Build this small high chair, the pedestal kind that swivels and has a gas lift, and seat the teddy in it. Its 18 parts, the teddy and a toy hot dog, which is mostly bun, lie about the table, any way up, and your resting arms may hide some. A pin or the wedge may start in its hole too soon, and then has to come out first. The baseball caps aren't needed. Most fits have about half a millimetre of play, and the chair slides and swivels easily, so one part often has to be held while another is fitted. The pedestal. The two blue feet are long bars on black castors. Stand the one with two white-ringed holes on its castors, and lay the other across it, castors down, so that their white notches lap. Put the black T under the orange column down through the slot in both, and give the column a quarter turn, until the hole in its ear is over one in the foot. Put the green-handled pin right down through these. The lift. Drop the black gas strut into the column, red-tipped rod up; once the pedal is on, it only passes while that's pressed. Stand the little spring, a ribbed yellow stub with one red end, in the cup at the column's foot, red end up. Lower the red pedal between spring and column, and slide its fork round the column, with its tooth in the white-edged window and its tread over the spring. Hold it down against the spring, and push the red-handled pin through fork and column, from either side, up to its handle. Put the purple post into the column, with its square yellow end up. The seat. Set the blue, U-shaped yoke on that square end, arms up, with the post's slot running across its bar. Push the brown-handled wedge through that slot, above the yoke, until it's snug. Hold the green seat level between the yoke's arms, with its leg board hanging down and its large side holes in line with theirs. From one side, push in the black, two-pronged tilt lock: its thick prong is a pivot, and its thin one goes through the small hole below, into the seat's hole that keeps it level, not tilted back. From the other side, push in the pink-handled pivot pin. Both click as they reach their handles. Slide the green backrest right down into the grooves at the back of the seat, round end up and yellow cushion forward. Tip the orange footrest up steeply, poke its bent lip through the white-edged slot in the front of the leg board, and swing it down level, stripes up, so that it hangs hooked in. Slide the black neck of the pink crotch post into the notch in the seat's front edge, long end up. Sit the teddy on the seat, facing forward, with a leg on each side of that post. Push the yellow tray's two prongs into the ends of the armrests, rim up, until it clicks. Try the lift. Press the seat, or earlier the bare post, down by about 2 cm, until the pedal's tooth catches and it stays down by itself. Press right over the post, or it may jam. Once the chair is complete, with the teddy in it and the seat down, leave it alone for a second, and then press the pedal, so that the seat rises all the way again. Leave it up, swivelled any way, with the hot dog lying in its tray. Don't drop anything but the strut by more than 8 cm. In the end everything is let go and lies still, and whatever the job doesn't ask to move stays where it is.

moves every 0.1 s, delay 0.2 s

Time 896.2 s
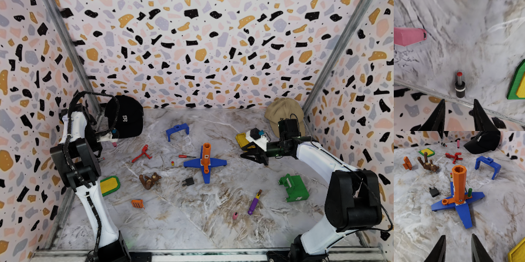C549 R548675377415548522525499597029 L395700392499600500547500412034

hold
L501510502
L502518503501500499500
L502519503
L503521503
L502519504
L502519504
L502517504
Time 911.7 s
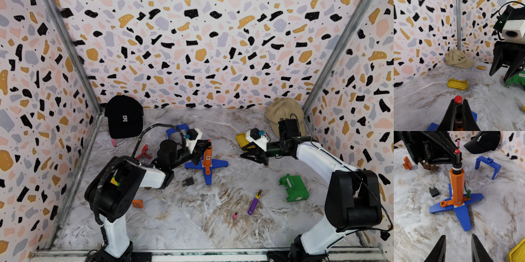C549 R548675377415548522525499597029 L517668384585502553553497415008

L500500500500500500522
L500500500500500500522
L500500500500500501516
hold
hold
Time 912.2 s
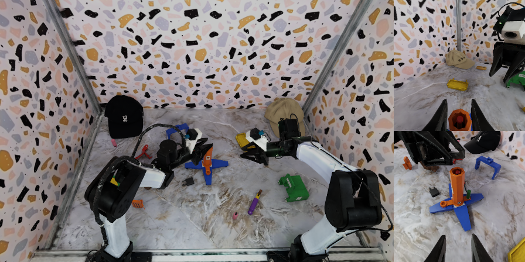C549 R548675377415548522525499597029 L517667384585501553553497415028

hold
L488497496498500501500
L477493491497499501500
L467484491492494500500
L461473496488489499500
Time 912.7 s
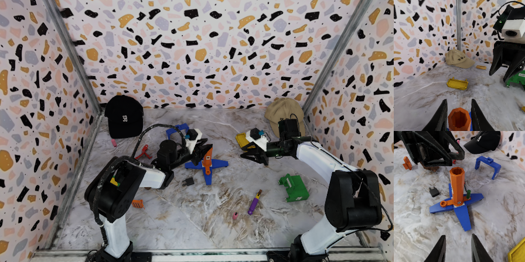C549 R548675377415548522525499597029 L514668383584504554554495416028

L468482501483486498500
L475501503479483499500
L481524507475481500500
L482535508474480501500
L482535507476479501508
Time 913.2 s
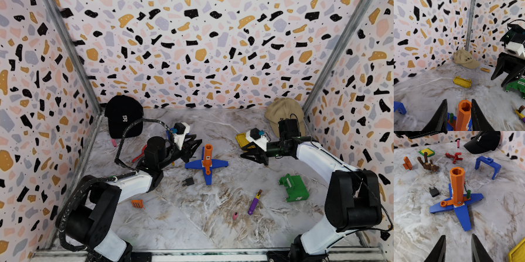C549 R548675377415548522525499597029 L505660383575510565566483426028

L481532505478478502508
L480531504480476502500
L479531503481476503500
L478531502483475504500
L476531501485474505500
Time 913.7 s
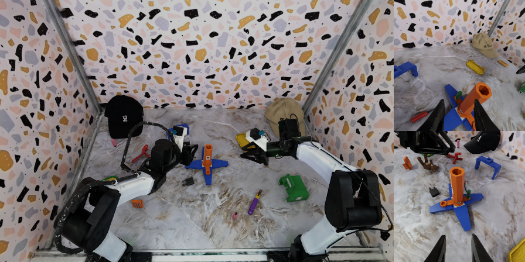C549 R548675377415548522525499597029 L500674384557533575582469452035

L476531500487473506500
L474532499488472507500
L473534497489471509500
L471534496491471510500
L470530494494471512500
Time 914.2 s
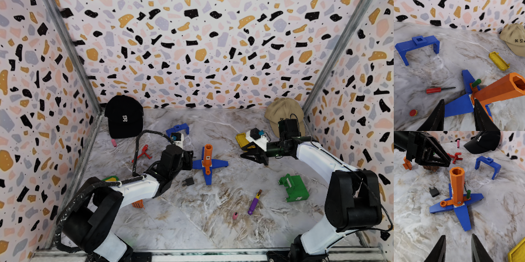C549 R548675377415548522525499597029 L494686383531549581594471482035

L468526494497471513500
L474516497499478510500
L475512496501479510500
L477509496503480510500
L481509495503482511500
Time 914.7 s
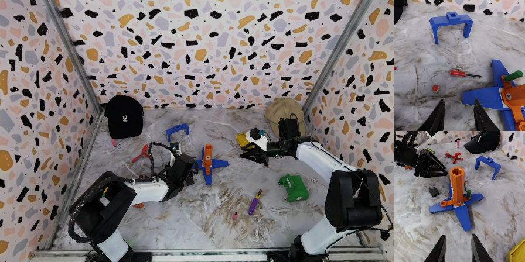C549 R548675377415548522525499597029 L487696380501556583598484509035

L483510496502485510500
L485507498502488508500
L488504500503490507500
L491504500503492506500
L493504500502493506500
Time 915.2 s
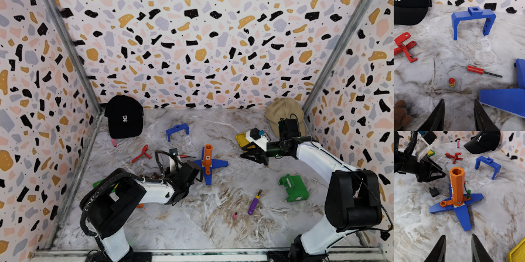C549 R548675377415548522525499597029 L483701378484554583597494523035

L493504500502494505500
L494504500503494505500
L495502501503495504500
L496500501502496503500
L496497502502496502500
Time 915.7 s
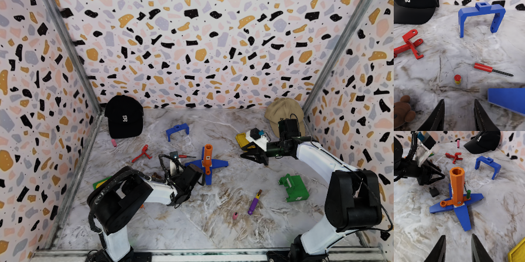C549 R548675377415548522525499597029 L482704377477552582596499527035

L496497502502497501500
L497497502502497501500
L497497502502497502500
L498498502
L499498502
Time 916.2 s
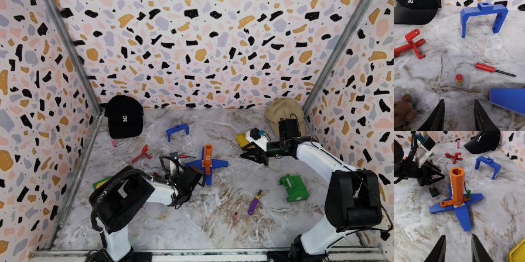C549 R548675377415548522525499597029 L481704377476551582596499529035

hold
hold
hold
hold
hold
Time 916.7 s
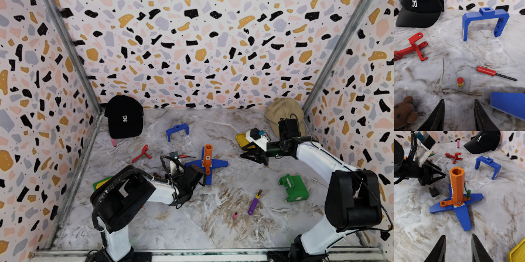C549 R548675377415548522525499597029 L481703377474549583595500530035

L497506508499497500500
L495509515499494499500
L495509515500494499500
L492508514500494499500
L492506513500495500500
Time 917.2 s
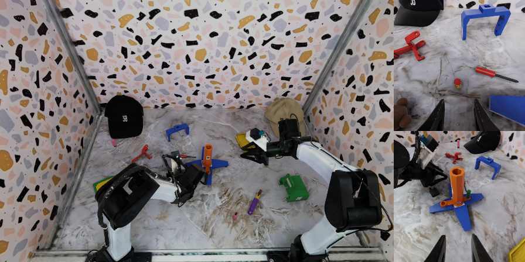C549 R548675377415548522525499597029 L481706381471550581594500534035

L493506513500495500500
L494505512500496500500
L494504508500497500500
L493504507
L493504507
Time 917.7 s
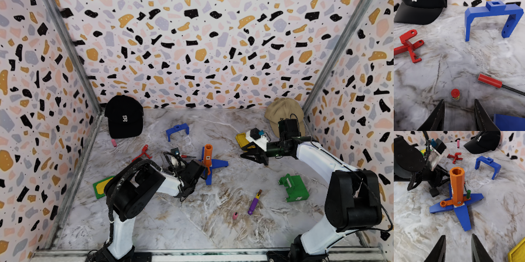C549 R548675377415548522525499597029 L480708385468550580593500537035

L493504509
L494503510
L497501508
L499500506
L500499504
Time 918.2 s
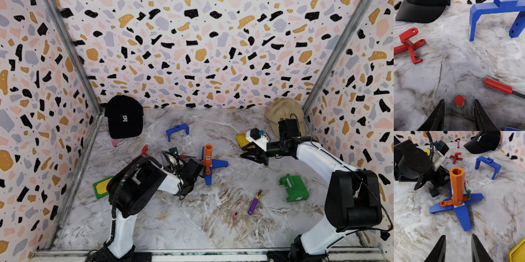C549 R548675377415548522525499597029 L478710387465550579592501540035

L500500504
L500500504
L500500503
L500501503
L501501502
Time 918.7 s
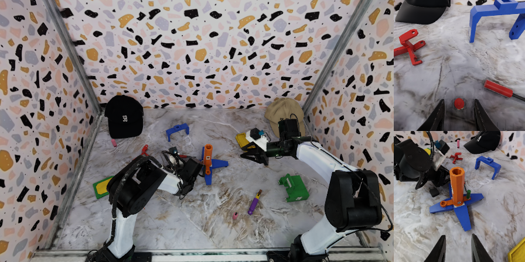C549 R548675377415548522525499597029 L478710387466550580592500540035

hold
hold
hold
hold
hold
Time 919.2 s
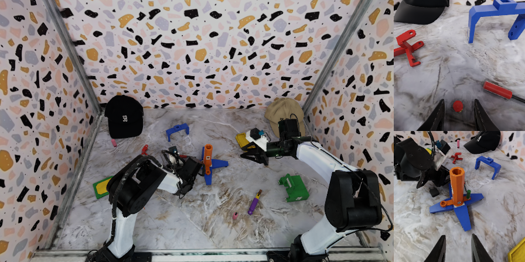C549 R548675377415548522525499597029 L478710388467550580592500539035

L499500499500499500465
L499500499500499500465
L499500500500499500486
L500500499500499500491
L499500499500499500491
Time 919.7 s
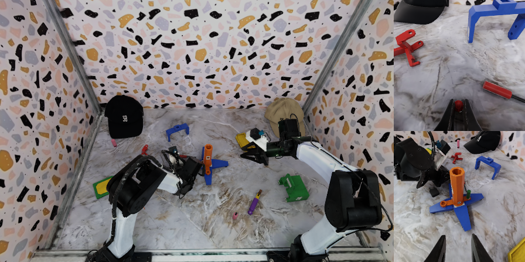C549 R548675377415548522525499597029 L478710388467550580592500539011

L499500499500499500491
hold
hold
hold
hold
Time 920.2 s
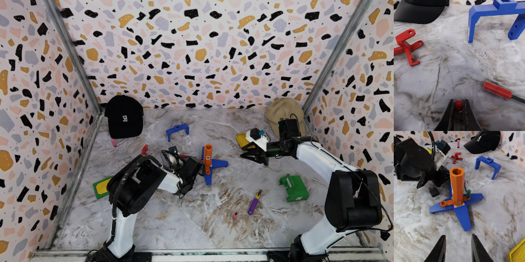C549 R548675377415548522525499597029 L478710388467551580592499539011

L499487498499500502491
L499475496498501504491
L498460487496503511491
L497446480495505516491
L502442473494507520491
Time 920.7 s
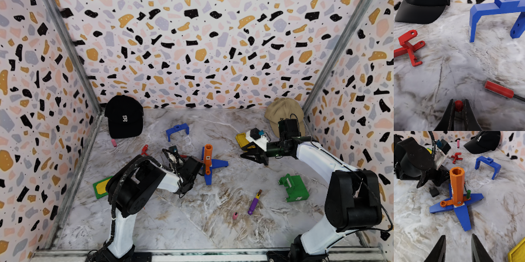C549 R548675377415548522525499597029 L477707387465552578592504539011

L507446468492508522490
L517461471494506517490
L523472475495505512490
L527478479498503507490
L531488485500500501490
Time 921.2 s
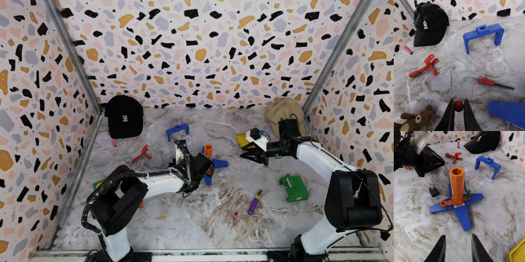C549 R548675377415548522525499597029 L485688378464549580593521529011

L534498490501499496490
L535506492502498493490
L523506494502498495490
L525507496503497493490
L528509497503497491490
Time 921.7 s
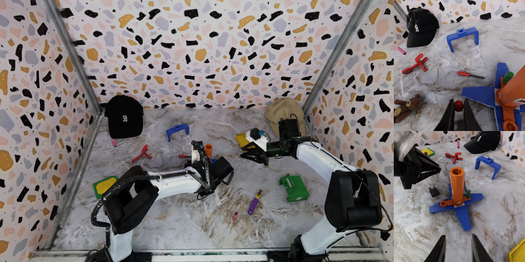C549 R548675377415548522525499597029 L501686374468550581595517527011

L531512498504497490490
L527511497503498491490
L520511497502498493490
L515510499502499495490
L512511499501499496490
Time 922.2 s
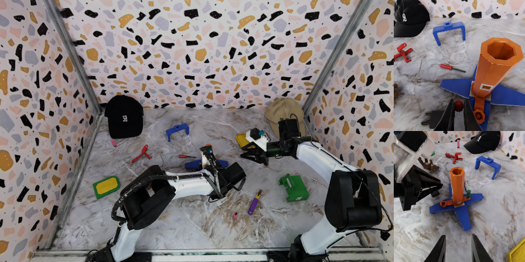C549 R548675377415548522525499597029 L511691374472550582595505530011

L511511498
L512508499501500497490
L511506499501501497490
L510505499501501497490
L510506499
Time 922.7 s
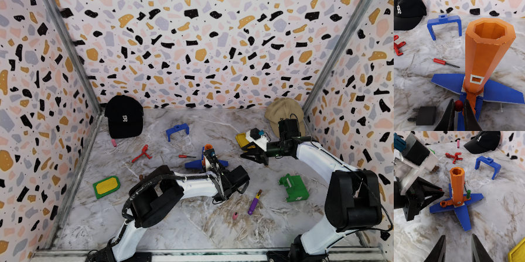C549 R548675377415548522525499597029 L515695373472551582595502531011

L510507499
L509505499
L507503499
L505500499
L504500499
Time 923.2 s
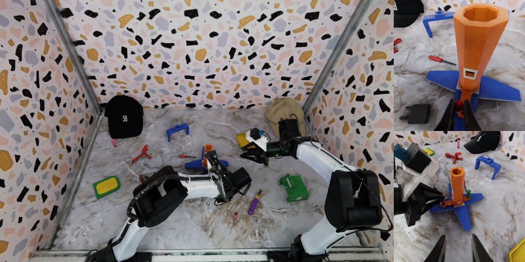C549 R548675377415548522525499597029 L516697373473551582595502531011

L504501499
L504500499
L503500499
L502500499
hold
hold
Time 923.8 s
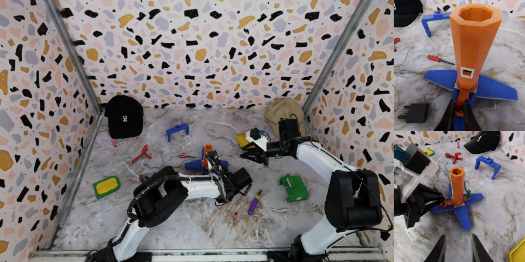C549 R548675377415548522525499597029 L517697373474551582595501530011

hold
L501503500
L501506500
L501509500
L501509500
L500507499
L499505499
L498503499
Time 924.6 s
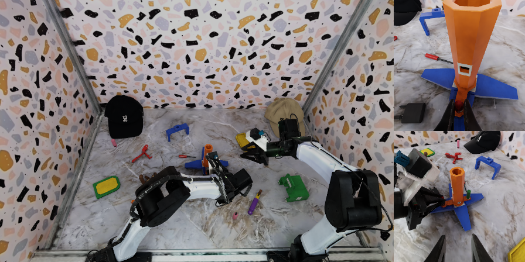C549 R548675377415548522525499597029 L518699373474551582595500530011

L498503498
L498503498
L497503498
L497503498
L497503499
L497503499
L498502499
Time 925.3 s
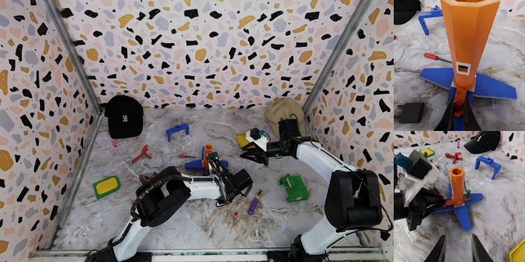C549 R548675377415548522525499597029 L518699373474551582595500530011

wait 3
L500502500
L500503500
L501503500
L501502500
L501502500
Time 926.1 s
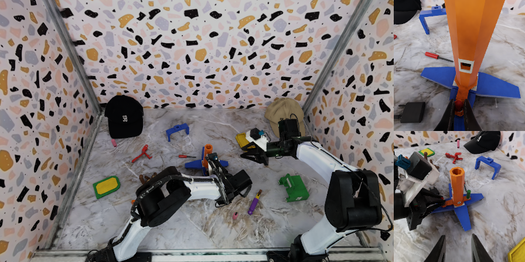C549 R548675377415548522525499597029 L518700373474551582595501530011

hold
hold
L501502500
L501503500
L501502500
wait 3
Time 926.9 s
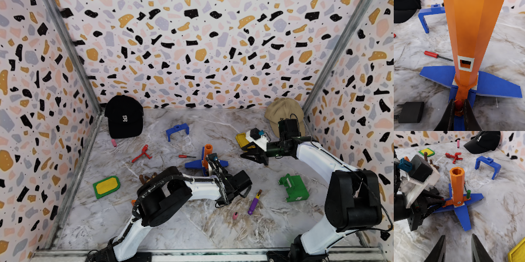C549 R548675377415548522525499597029 L518701373474551582595501530011

L500502500
L500503500
L499503500
L499503500
L499502500
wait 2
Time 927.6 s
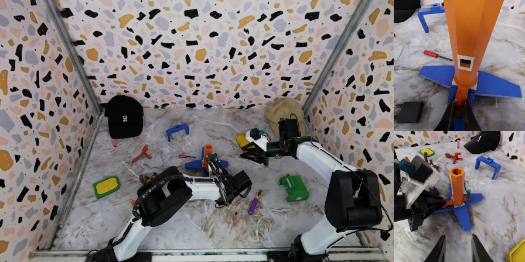C549 R548675377415548522525499597029 L518701373474551582595500530011

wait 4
L500502500
L501504499
L501504499
L500503499
hold
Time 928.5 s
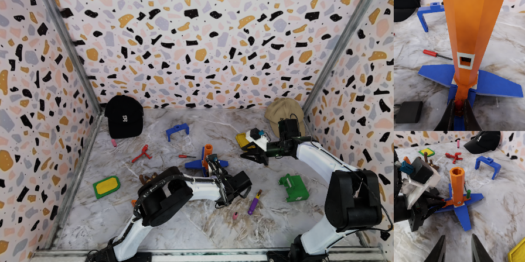C549 R548675377415548522525499597029 L518702373474551582595501530011

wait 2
L500501499500500500522
L500501499500500499522
L500501500500500499517
hold
L502498501
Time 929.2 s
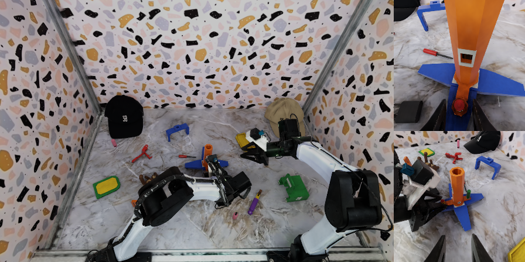C549 R548675377415548522525499597029 L518703373474551582595501530031

L501498501
L505489491500500500500
L508480482499500501500
L502464485493501506500
L492450493488502511500
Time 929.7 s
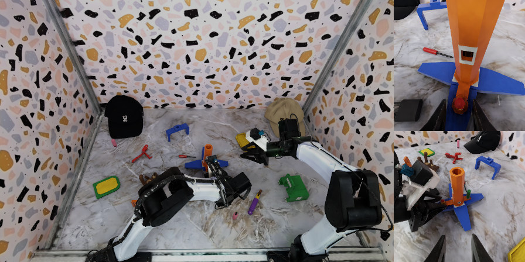C549 R548675377415548522525499597029 L519703370474552582595501530031

L475452505483503515500
L461456512480504518500
L453466515478506520500
L453474514477509519500
L455479513476511517490
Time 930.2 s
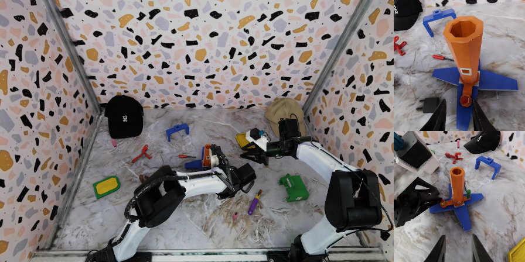C549 R548675377415548522525499597029 L512690373467562571594523525031

L456479513476513515490
L471480509483511510494
L472481509484512508500
L470482510483513507500
L475482508486511505500
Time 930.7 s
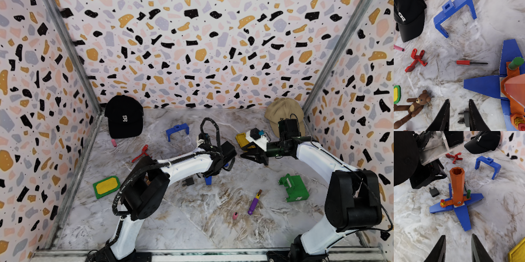C549 R548675377415548522525499597029 L498690379461571558590542509022

L468482511486512505500
L467483511485514504500
L474483508488513503500
L468485509487514502500
L466488508486516502500
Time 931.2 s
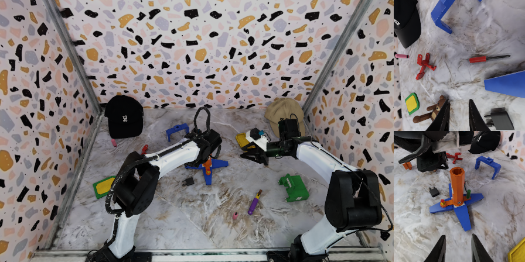C549 R548675377415548522525499597029 L485689384461579547587549490022

L472489506488515502500
L467491507488516501500
L467493507488518500500
L472492506490517499500
L468492508491518499500
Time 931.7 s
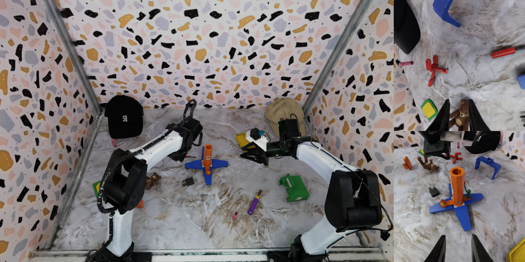C549 R548675377415548522525499597029 L473690387464586537582548468022

L467493508492521498500
L471494507493520498500
L468495508495520498500
L471496510497521497500
L472497509497520497500
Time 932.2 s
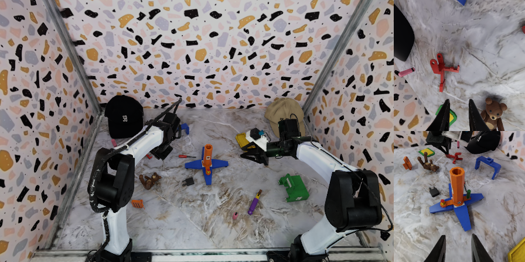C549 R548675377415548522525499597029 L456693389470591528573541446022

L481493509500516497500
L488494508502513497500
L492497506503511498500
L492497506503509498500
L491495507504507498500
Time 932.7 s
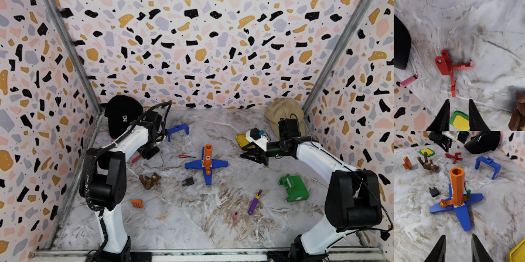C549 R548675377415548522525499597029 L448697390475593527566537434022

L491493508505505498500
L493494507504504498500
L494493506504504498500
L494493506504504497500
L493495505504504498500
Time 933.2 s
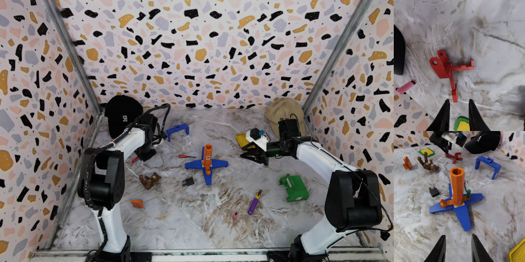C549 R548675377415548522525499597029 L445700391476593527562536431022

L494494505504503498500
L497492505504502498500
L500490506504502498500
L500490505504502498500
L500490504504501498500
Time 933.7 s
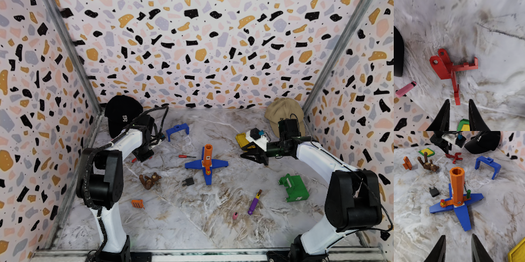C549 R548675377415548522525499597029 L443701391477593528561536429022

L500490504504501498500
L499490503503501498500
L499491502503501499500
L500493502
L501497501
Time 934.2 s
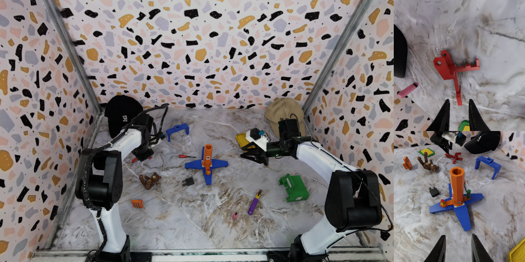C549 R548675377415548522525499597029 L443700392479593530561536430022

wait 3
L498509503500496500500
L497516507500492500500
L496517507500492500500
L496522507499492501500
L496523507499493501500
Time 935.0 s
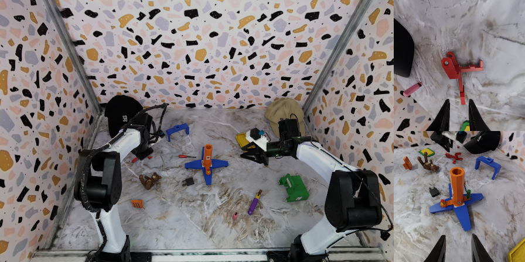C549 R548675377415548522525499597029 L443700393480592532563537432022

L495521507499493501500
L494520506499494502500
L494517504499495502500
L494516504499496502500
L494517503498496502500
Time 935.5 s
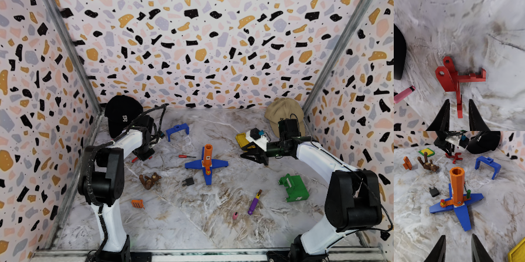C549 R548675377415548522525499597029 L443705395479593531566537435022

L493519502498497502500
L493519502497497502500
L493516501498497502500
L494514500497497502500
L495512500498498502500
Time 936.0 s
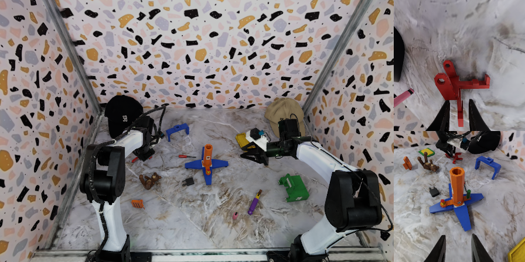C549 R548675377415548522525499597029 L442707397478592531567537436022

L495512499497498502500
L495512499497498502500
L495512499497498502500
L496510499498498501500
L497504500
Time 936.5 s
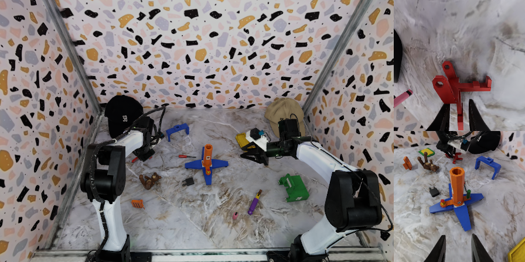C549 R548675377415548522525499597029 L442710396477593529567537435022

L498499501
hold
hold
hold
hold
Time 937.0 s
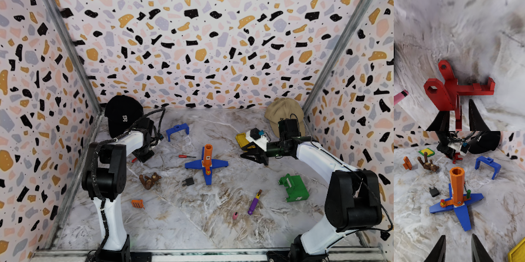C549 R548675377415548522525499597029 L441710396476593529567537436022

L500499501500500500479
L501499501500500500479
L501499501500500500494
hold
hold
hold
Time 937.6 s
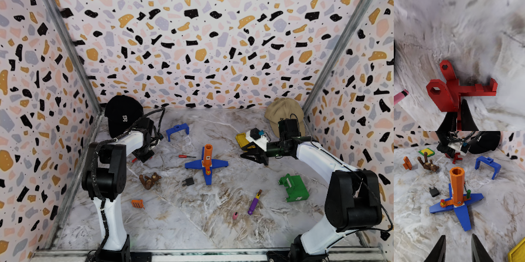C549 R548675377415548522525499597029 L441710396476593529567537436005

hold
hold
hold
hold
hold
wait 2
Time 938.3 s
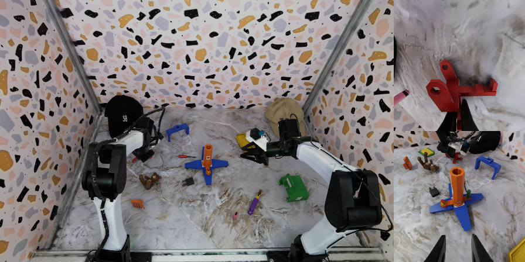C549 R548675377415548522525499597029 L441710397476593529568537436005

hold
R495487496497506497517 L502488499
R490475491494511493517 L504476499500500499496
R485464482493518490509 L519465500503496492496
R480457475492522489500 L534459501507493485496
R484463476492526492500 L544459498508492480496
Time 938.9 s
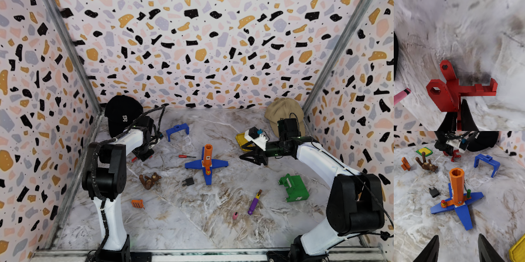C549 R545671374419553525530501595046 L441707397476593528569536437005

R490472480491528494500 L549460496508492478496
R498484490491526496500 L538467496507493481496
R500490491491526498500 L537470494505492480496
R500490490491527499500 L539470493505492479496
R499489490494523500500 L536471494505493481496
